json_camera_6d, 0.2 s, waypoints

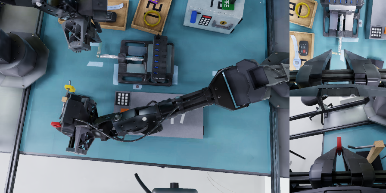R -242 87 666, -88 8 46, 11 -92 38, 7. L -132 -175 654, 41 17 89, 1 98 -19, 25. Camera 790, 1 -20 -98
{"right": {"position": [-0.242, 0.087, 0.666], "rotation": [-0.455, -0.390, -0.801, 0.111, -0.917, 0.383], "gripper": 0.007}, "left": {"position": [-0.132, -0.175, 0.654], "rotation": [0.911, -0.084, -0.403, 0.005, 0.981, -0.193], "gripper": 0.025}}

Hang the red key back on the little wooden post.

{"right": {"position": [-0.241, 0.088, 0.669], "rotation": [-0.458, -0.387, -0.800, 0.108, -0.918, 0.382], "gripper": 0.000}, "left": {"position": [-0.132, -0.176, 0.654], "rotation": [0.911, -0.085, -0.404, 0.006, 0.981, -0.193], "gripper": 0.024}}
